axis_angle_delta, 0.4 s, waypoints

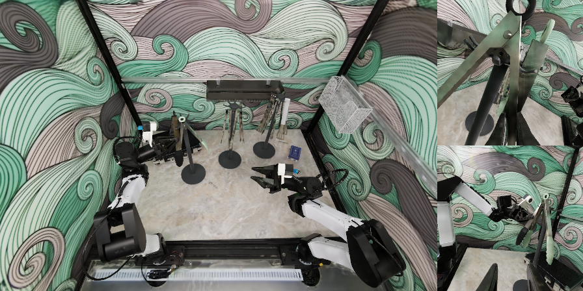R 210 -72 329, 11 96 28, 97 -17 20, 31. L 357 236 350, 50 -86 9, -82 -43 38, 11. Camera -130 60 887, 65 0 -76, 0 -100 0

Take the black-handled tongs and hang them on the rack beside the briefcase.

right rotation: 0.26 -0.95 0.18 0.1; gripper: 3.0
left position: 0.0 0.0 -0.8; rotation: 0.62 0.52 -0.58 0.4; gripper: 0.0
